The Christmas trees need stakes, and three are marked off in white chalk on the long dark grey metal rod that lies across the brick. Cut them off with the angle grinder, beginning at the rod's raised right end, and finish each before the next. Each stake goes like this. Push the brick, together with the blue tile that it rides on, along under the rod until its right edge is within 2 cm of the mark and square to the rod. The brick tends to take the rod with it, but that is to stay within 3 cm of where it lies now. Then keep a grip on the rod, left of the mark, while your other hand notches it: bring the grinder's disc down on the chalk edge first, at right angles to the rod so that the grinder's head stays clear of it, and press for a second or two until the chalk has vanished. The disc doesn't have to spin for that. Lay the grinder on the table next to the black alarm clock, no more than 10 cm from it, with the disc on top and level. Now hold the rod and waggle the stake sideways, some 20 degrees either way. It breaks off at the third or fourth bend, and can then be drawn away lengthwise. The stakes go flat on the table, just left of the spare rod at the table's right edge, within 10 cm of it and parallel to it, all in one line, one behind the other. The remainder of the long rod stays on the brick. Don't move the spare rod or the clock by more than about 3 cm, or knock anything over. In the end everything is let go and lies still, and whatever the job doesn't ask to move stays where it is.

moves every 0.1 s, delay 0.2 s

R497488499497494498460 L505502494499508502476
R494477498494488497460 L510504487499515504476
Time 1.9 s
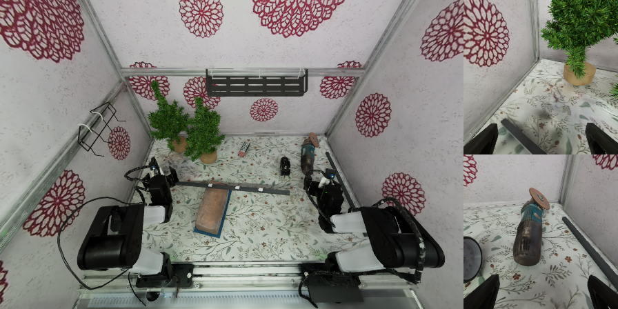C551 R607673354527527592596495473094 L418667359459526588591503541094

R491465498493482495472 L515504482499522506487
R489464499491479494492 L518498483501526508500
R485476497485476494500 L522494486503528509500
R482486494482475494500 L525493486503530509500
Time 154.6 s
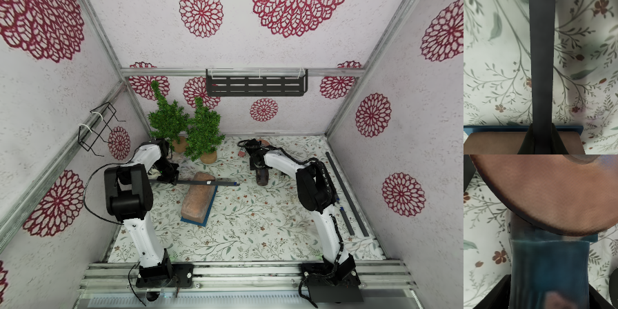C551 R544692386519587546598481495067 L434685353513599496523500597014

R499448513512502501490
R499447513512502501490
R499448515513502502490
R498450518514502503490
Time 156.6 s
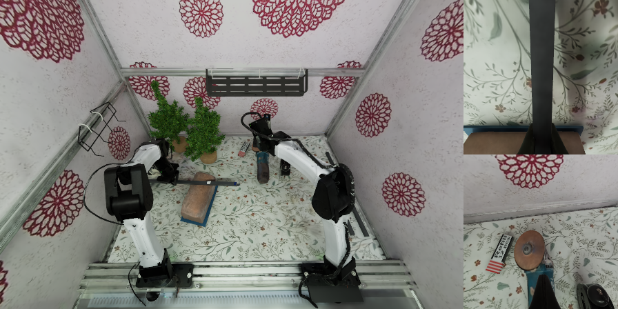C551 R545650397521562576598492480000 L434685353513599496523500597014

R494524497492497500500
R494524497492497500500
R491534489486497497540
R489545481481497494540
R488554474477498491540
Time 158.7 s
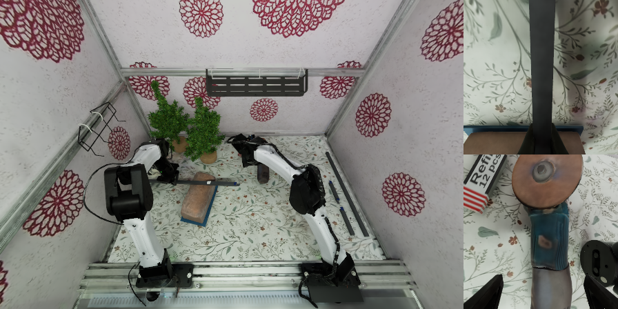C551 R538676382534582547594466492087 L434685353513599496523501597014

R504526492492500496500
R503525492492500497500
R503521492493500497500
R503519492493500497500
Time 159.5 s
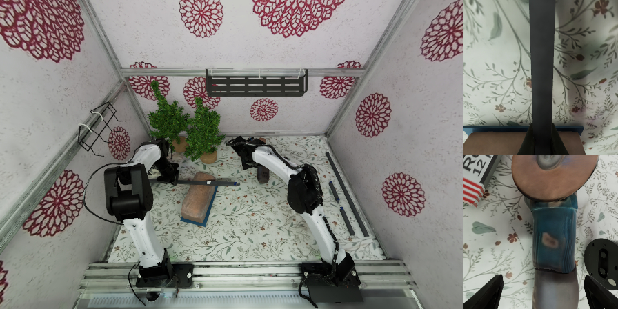C551 R538681381535583543593464493087 L434685353513599496523501597014

R501503498
R502503498
R501503499
R501502499
hold
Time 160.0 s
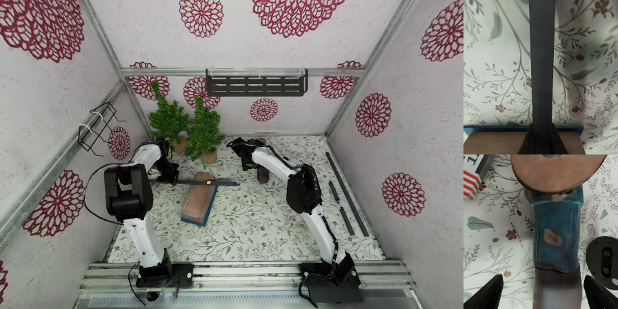C551 R539682380536584541593463494087 L434685353513599496523501597014

hold
hold
hold
hold
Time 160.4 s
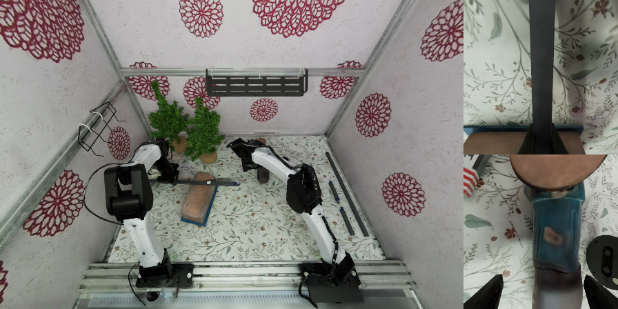C551 R539683380536584541593462494087 L434685353513599496523501597014

hold
R509497508505500500500
R518495515509499500500
R519499521510499500500
R514497527510499503500
R506493530510499504500
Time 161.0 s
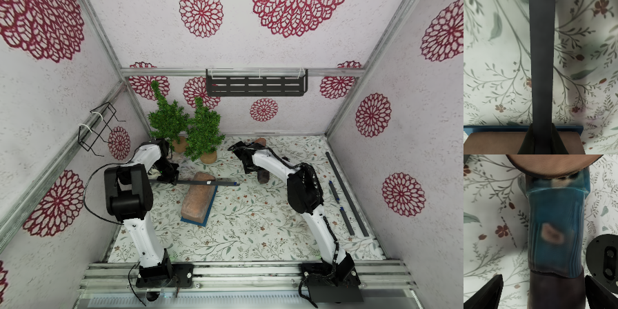C551 R543688379539583540591459495087 L434685353513599496523501597014

R502493525509498503500
R500496519507498502500
R501499515505498501500
R502501513504499501500
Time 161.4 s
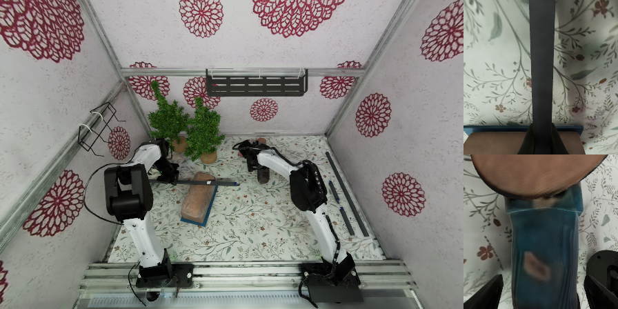C551 R546690384537582544592462493087 L434685353513599496523501597014

R503503512503499500500
R504505511
R504507510
R503506509
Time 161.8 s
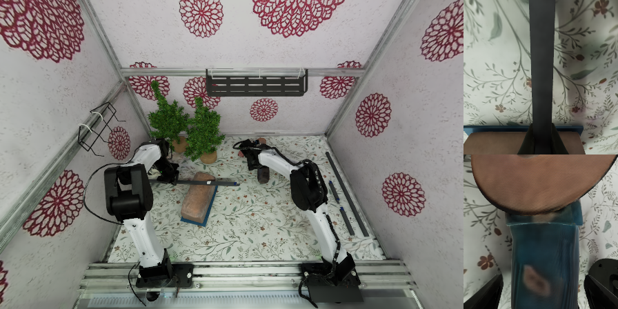C551 R547690387536581546593463492087 L434685353513599496523501597014

R503505508
R502503507
R501501506
R501501506
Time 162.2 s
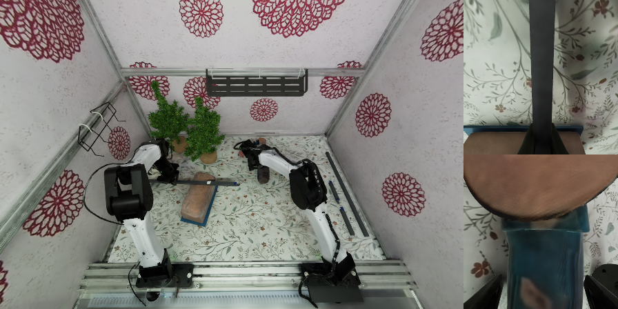C551 R548692388536581546592463493087 L434685353513599496523501597014

R501501505
R501501505
R501501505
R501500503
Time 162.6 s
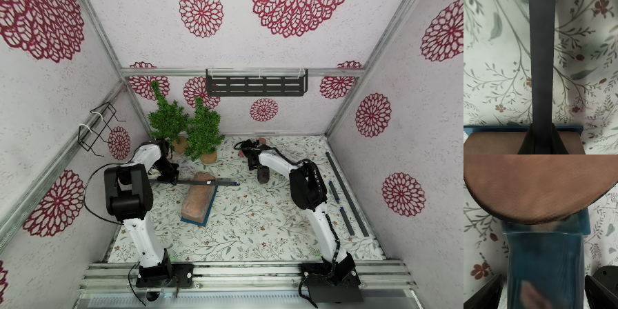C551 R548692388536581547592463493087 L434685353513599496523501597014

R501500502
hold
hold
hold
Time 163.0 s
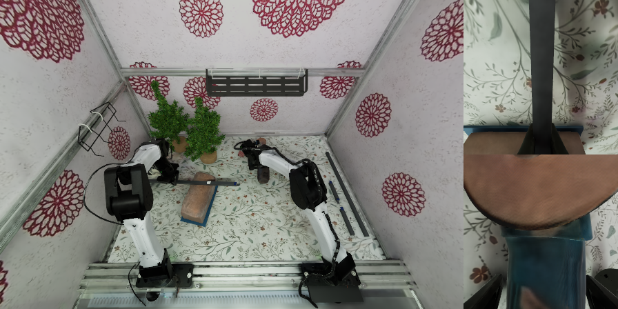C551 R548693389536580547593463493087 L434685353513599496523501597014

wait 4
R500499501501500500460
R500499501501500500460
R499501500500500501460
R499501500500500501460
R499501500500500501460
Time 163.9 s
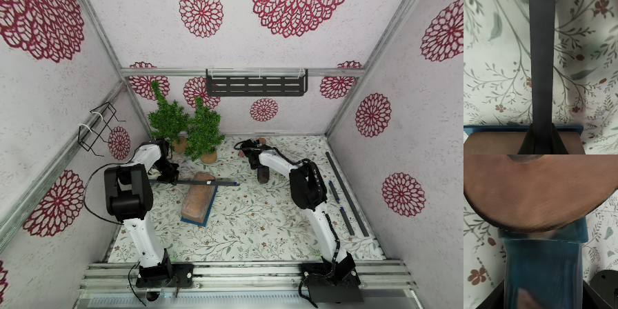C551 R548692389537580548592462493064 L434685353513599496523501597014

R499501500500500501460
R499495501
R498489502501500501490
R498484501
R499479501
R499472501
R499466501
R499466501
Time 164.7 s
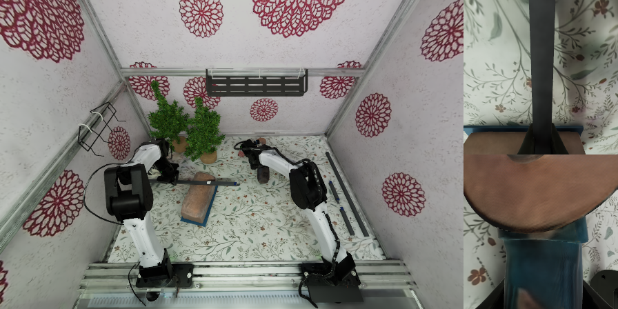C551 R548692389537580548592462493064 L434685353513599496523501597014

R498466501
R498466501504500501490
R498466502504500501490
R498466502504500500490
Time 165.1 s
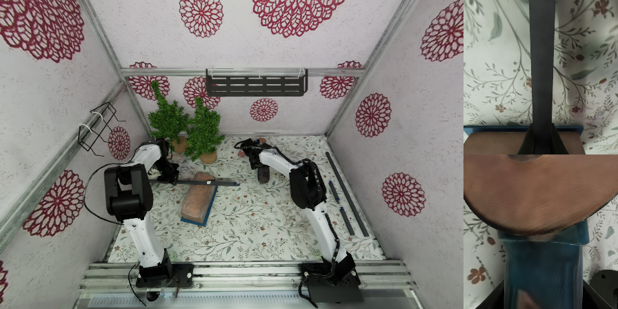C551 R548692389536581546592462494064 L434685353513599496523501597014

R498466501504500500490
R498467503505500500490
R499468506507501500490
R499469508508501501490
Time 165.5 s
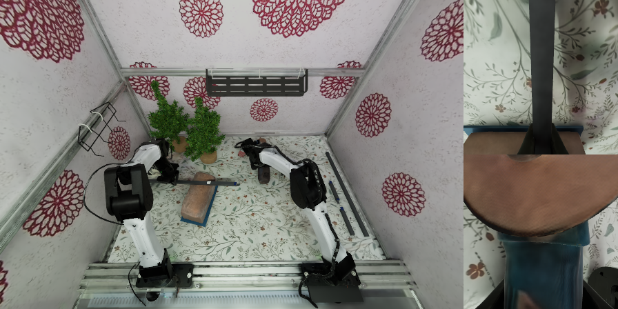C551 R549692388536583543592462495064 L434685353513599496523501597014

R498470510509501501490
R497471512510501502490
R497471512510501502490
R497472513510501502490
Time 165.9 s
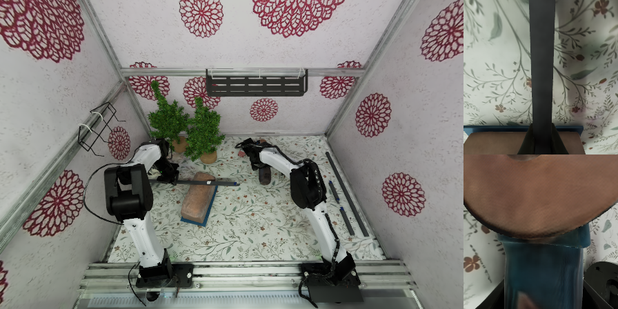C551 R549692386537583541592461496064 L434685353513599496523501597014

R497473513510501502490
R497475513510501502490
R498480511508501502490
R499489509507501501490
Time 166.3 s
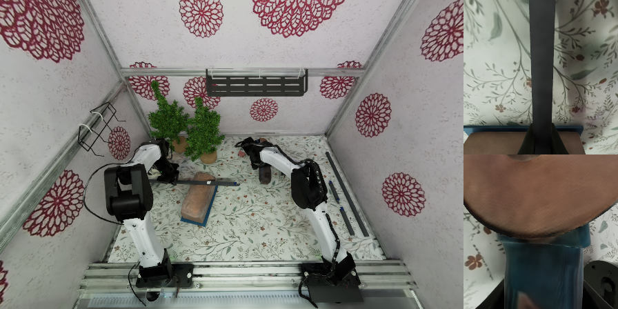C551 R549689387537583542592462496064 L434685353513599496523501597014

R500498507504501500490
R500505504
R500508501
R500508500
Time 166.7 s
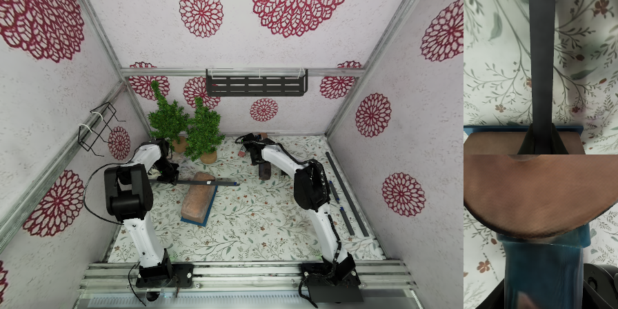C551 R549683390536580548593463492064 L434685353513599496523501597014

R500508500
R500508500
R500508500
R500507500
R501507500
R501507500
R496509497499500506490
R492511494500499514490
R488513490500499520490
R484510484499497526490
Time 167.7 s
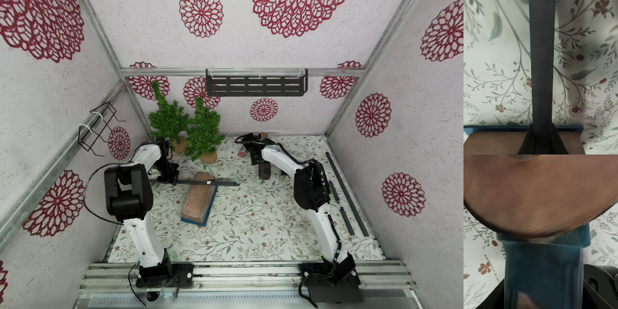C551 R548683390535580549593465491064 L434685353513599496523501597014

R480498485500496530490
R475486492503496534490
R471483493504496536490
R468487493504495537490
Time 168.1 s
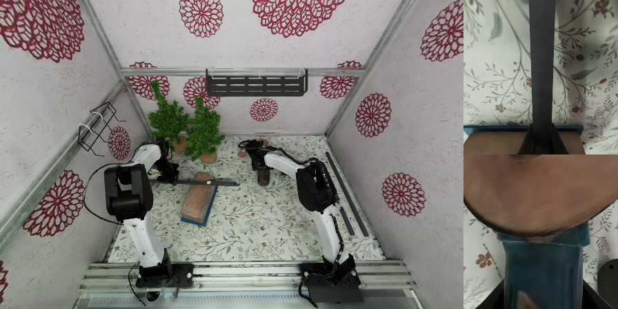C551 R548692385524585547597478490064 L434685353513599496523501597014

R466490493504494537490
R464490493504492538490
R466486497504492532490
R467488499503491526490
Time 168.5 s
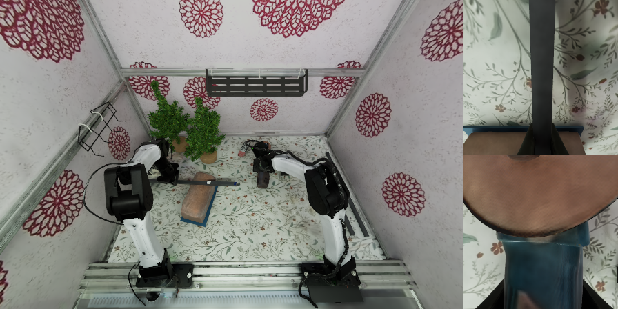C551 R546692382506587549599500487064 L434685353513599496523501597014

R467491500502490520490
R469494500503490518490
R469496500502490517490
R471499499502490517490
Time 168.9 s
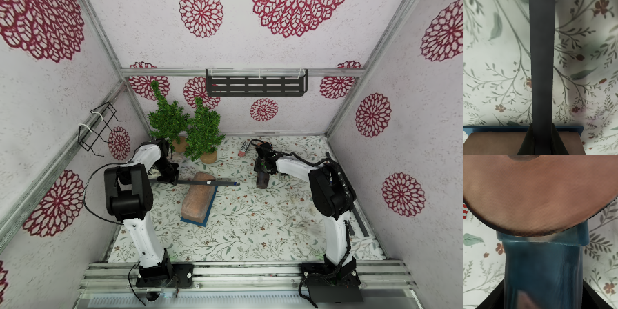C551 R546693382499586551598510485064 L434685353513599496523501597014

R471502499502490516490
R471502499502490516490
R471501499501489516490
R471501499501489516490
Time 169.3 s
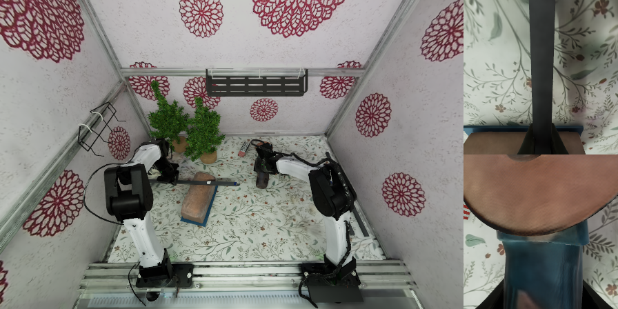C551 R546693382498586552598512484064 L434685353513599496523501597014

R471501499501489515490
R471501499501489515490
R471501499501489515490
R471501499500490515490
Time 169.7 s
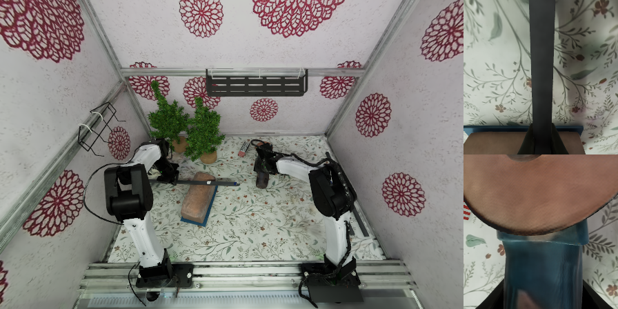C551 R546693382498585552598512484064 L434685353513599496523501597014

R471501498499490514490
R472501498499490514490
R473501498499490513490
R474501497498491512490
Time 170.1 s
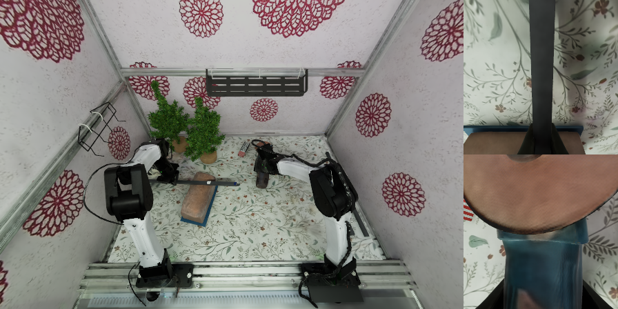C551 R546693383495584554598515485064 L434685353513599496523501597014

R476501497498492510490
R477501496497492509490
R482501496497494507490
R487501497498495505490
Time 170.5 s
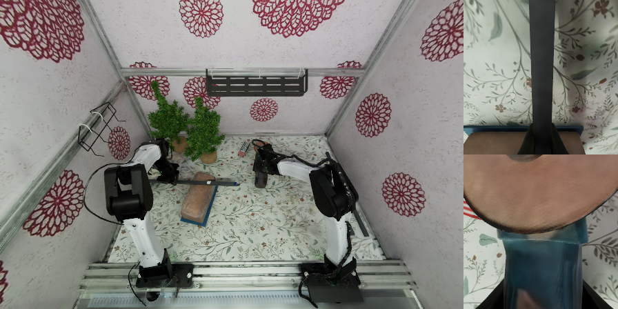C551 R543693383489583554597520489064 L434685353513599496523501597014

R490501498498496504490
R492501499499497502490
R495501500
R496501500
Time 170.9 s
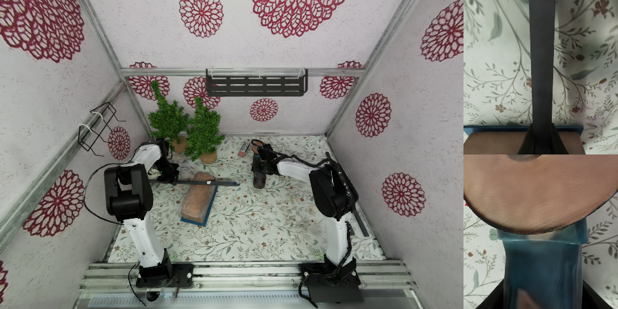C551 R540693382484583553597524491064 L434685353513599496523501597014

R496501500
R497501500
R497501500
R497501500
R497501500
R498501500
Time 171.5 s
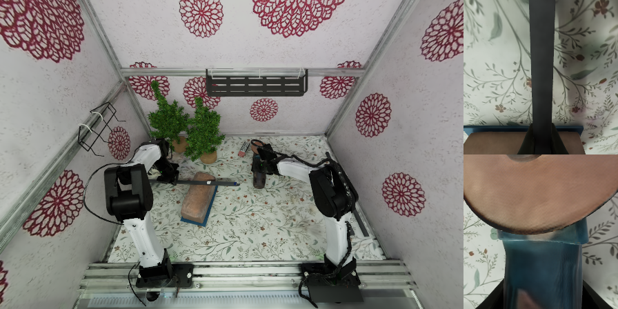C551 R540693382483583552597524492064 L434685353513599496523501597014

hold
hold
hold
hold
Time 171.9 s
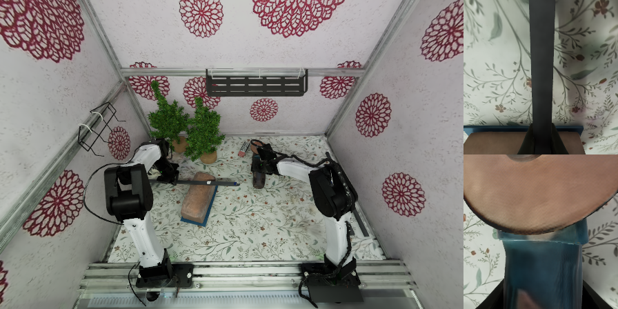C551 R539693382482583552597525493064 L434685353513599496523501597014

hold
R503501500
R505501500
R505501500500501500524
R505502500500501500524
R505502499499501500521
R512515487494501497500
R514520483491501495500
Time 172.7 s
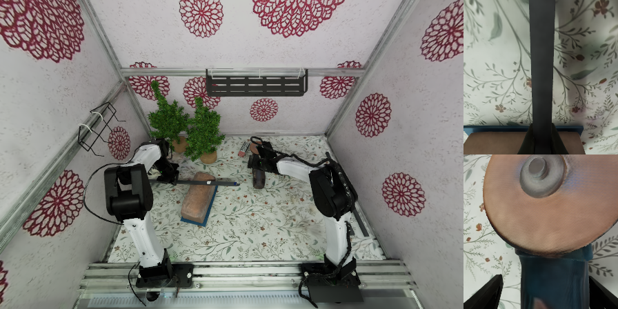C551 R537689386479579558596529495087 L434685353513599496523501597014

R515522481490501495500
R517515474489501495500
R520508467489501494500
R521490456489501494500
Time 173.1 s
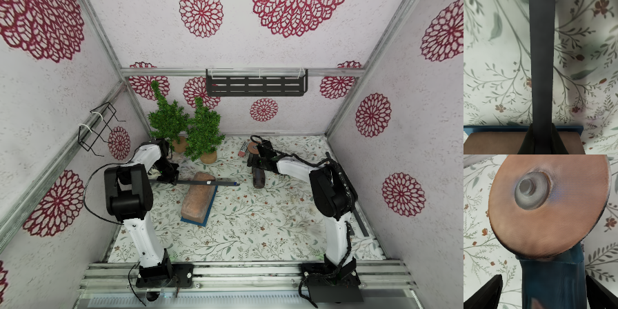C551 R537687387478578559595530496088 L434685353513599496523501597014

R523479448488502494500
R521497451485503485500
R520523457482505475500
R520548464479508467500
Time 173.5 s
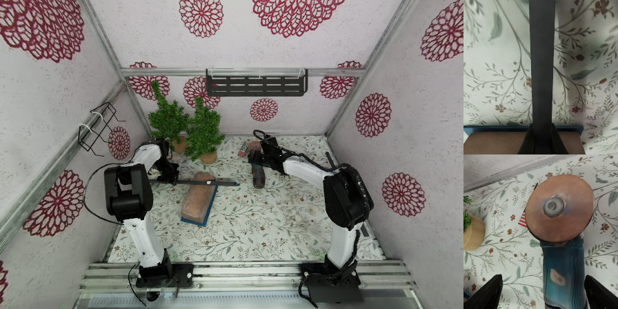C551 R535670383473572564594535501088 L434685353513599496523501597014

R524557467478510463500
R533560471479510467500
R541560472479510472500
R544556474480509477500
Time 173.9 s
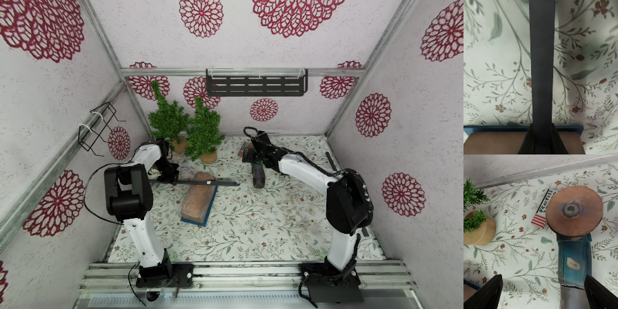C551 R528664380481574565597523502088 L434685353513599496523501597014

R539552476482508480500
R534550477483508476500
R531548477483509471500
R528544477484508471500
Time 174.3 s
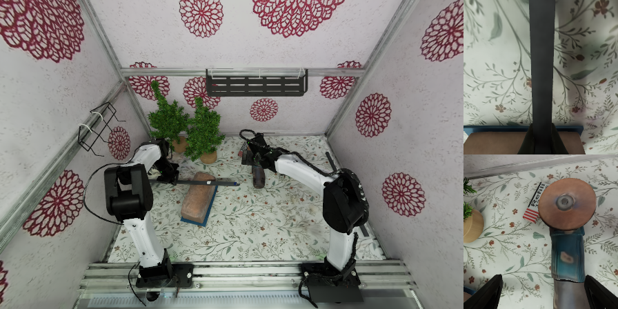C551 R530667378489577563599515499088 L434685353513599496523501597014

R523535475485506470500
R524529474486506469500
R527529476487507471500
R531532475486507475500
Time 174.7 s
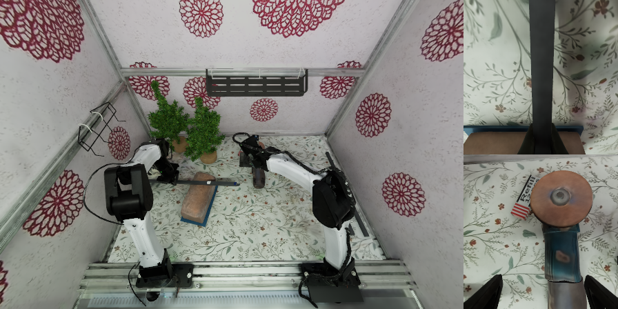C551 R529670379503579562600500495088 L434685353513599496523501597014

R535533475486506479500
R534531477486506482500
R532530479487505483500
R530529480487505484500
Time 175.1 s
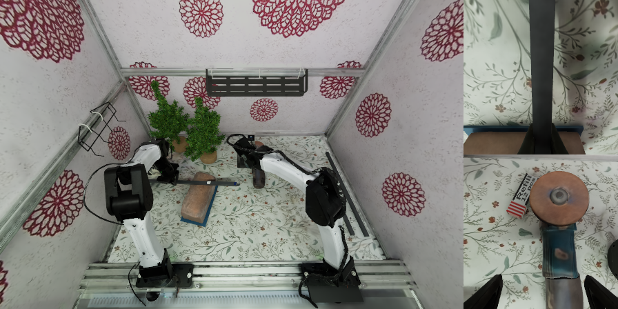C551 R529670378512578561599490493088 L434685353513599496523501597014

R527527481488504486500
R522520482489502489500
R516511484492501492500
R512507487493500494500
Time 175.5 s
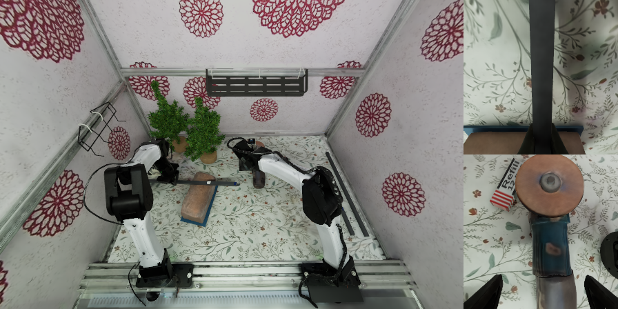C551 R532675376520580557598482491088 L434685353513599496523501597014

R510506489494500495500
R507505492496500497500
R504503495498500498500
R502502497
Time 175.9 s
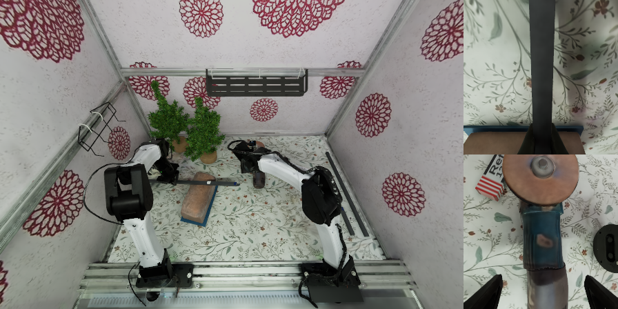C551 R535677373524582553597477491088 L434685353513599496523501597014

hold
hold
R499498501
R499498501
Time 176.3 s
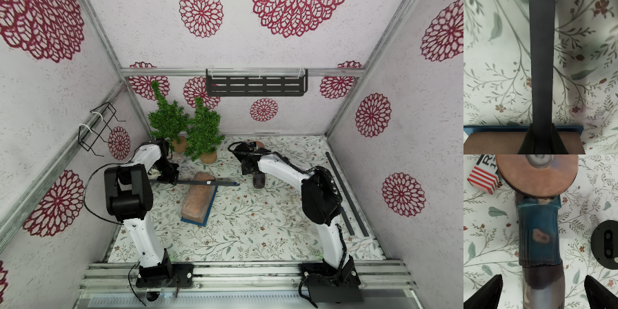C551 R536678372526582551596475492088 L434685353513599496523501597014

R499498501
R499498501
R499498501
R499498501
R499498501
R499498501
R498505508499496494500
R497512515498493487500
R502524522498493487500
R509536524498495490500
R514539521497496493500
R513531520499498496500
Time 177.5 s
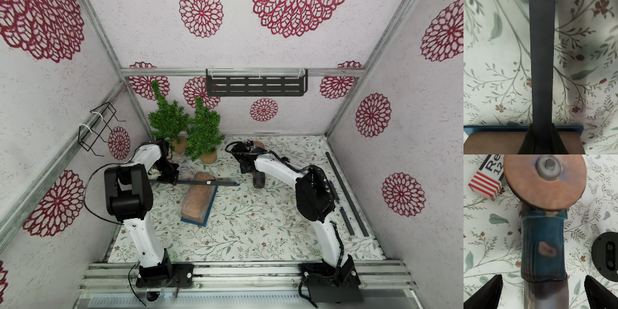C551 R535681376529580552595469495088 L434685353513599496523501597014

R510526517499498497500
R504520511499498498500
R502517507499498498500
R500514503
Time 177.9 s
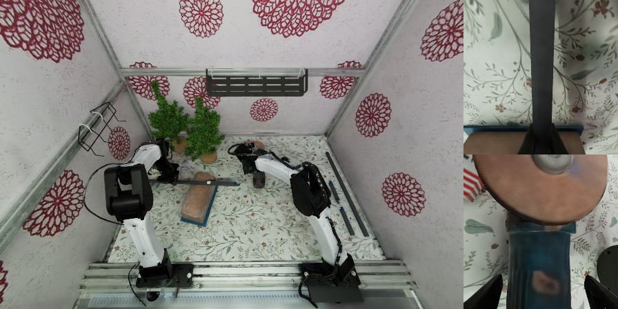C551 R539688382531579552594465496088 L434685353513599496523501597014

R501512502
R502512501498499498500
R503512500497499498500
R503512500497499498500
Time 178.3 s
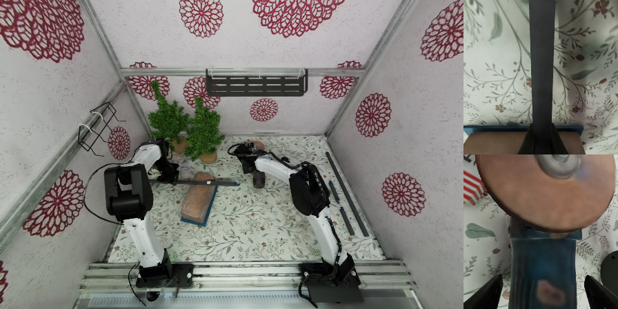C551 R539689383531579553594466496088 L434685353513599496523501597014

R503511500497499498500
R502507500498499499460
R500502501500499500460
R499498500500500501460
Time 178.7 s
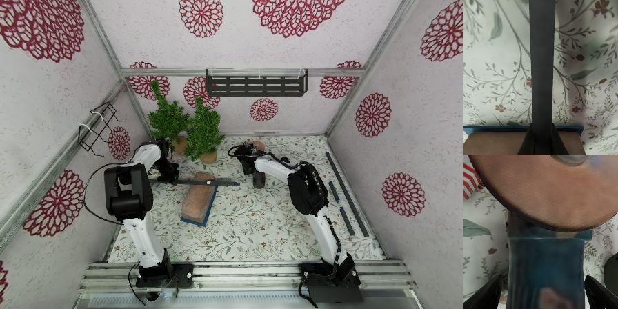C551 R540692383532580552593464498078 L434685353513599496523501597014

R500498500501500500460
R500498500501500500460
R500498500501500500460
R500492501
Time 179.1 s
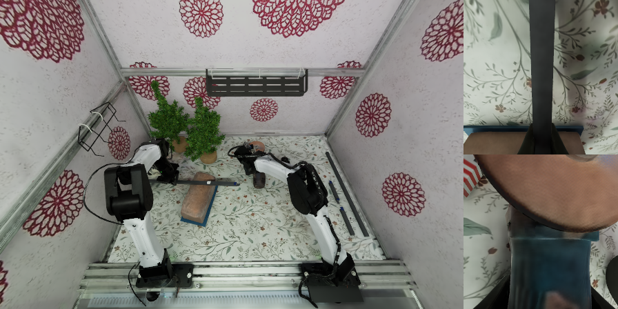C551 R539693383532580551593464499067 L434685353513599496523501597014

R500486502502500500490
R500481502
R500476502
R500469502
R500462502
R499452503
R499443503503500500490
R499444505505501500490
R499447509509501500490
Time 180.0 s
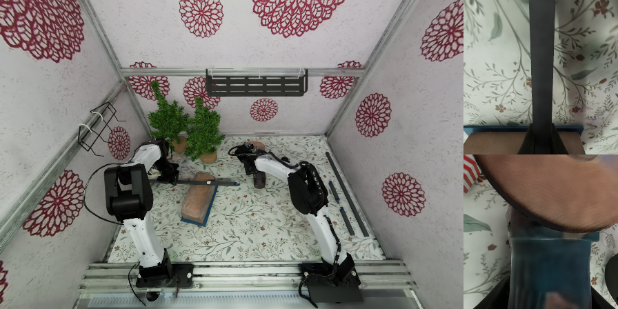C551 R540692381531582548593464501067 L434685353513599496523501597014

R498448514512502501490
R497448516514502502490
R497448517514502502490
R497448517514502502490
